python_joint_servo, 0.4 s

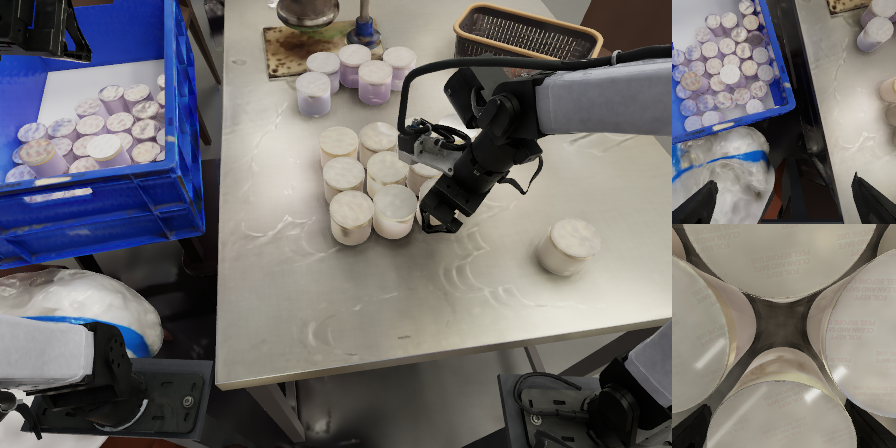R joints 26 99 60 -39 -8 -28, 294 -126 35, 13 23 -96, 83 -56 -2, 91. L joints 12 76 100 -84 6 12, 276 343 313, 51 1 -86, -1 -100 -2, 92. Camera -95 9 565, 55 5 -83, 5 -100 -3
right.servo_j([0.455, 1.723, 1.050, -0.683, -0.141, -0.493])
right.gripper.move(0.091)
left.servo_j([0.204, 1.335, 1.744, -1.463, 0.104, 0.203])
left.gripper.move(0.092)

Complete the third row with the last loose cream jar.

right.servo_j([0.431, 1.597, 1.229, -0.965, -0.148, -0.517])
right.gripper.move(0.092)
